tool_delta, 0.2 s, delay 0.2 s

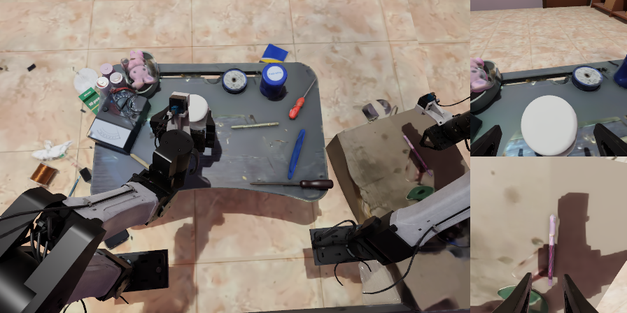R 583 758 252, 1 100 1, 90 -1 44, 33. L -91 624 272, 10 38 92, 99 0 -11, 95. Camera 966, 3 97 26, 100 -3 0

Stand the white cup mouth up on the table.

R495505513502497498499 L499503502500502501500
